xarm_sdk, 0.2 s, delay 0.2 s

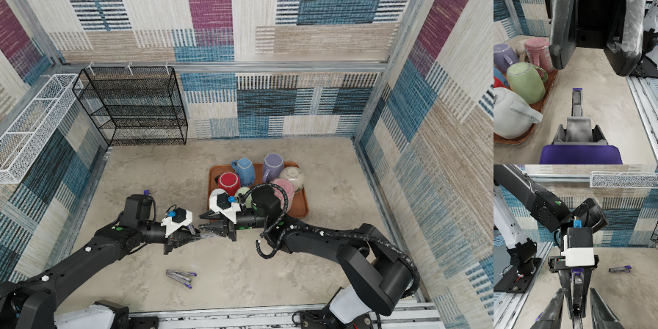R 220 59 226, 0 100 -8, 100 0 0, 28. L 221 91 144, 10 -90 -43, -99 -13 4, 16. Camera -123 -58 883, 64 -1 -77, -3 -100 -2
right.set_servo_cartesian([220.3, 58.5, 226.1, -176.7, -85.3, 86.7])
right.set_gripper_position(253)
left.set_servo_cartesian([220.9, 91.4, 144.4, 174.9, -64.7, -77.9])
left.set_gripper_position(143)

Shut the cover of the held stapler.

right.set_servo_cartesian([220.5, 58.8, 226.1, -177.7, -85.3, 87.8])
right.set_gripper_position(254)
left.set_servo_cartesian([219.9, 87.7, 154.7, 176.3, -67.0, -81.3])
left.set_gripper_position(0)
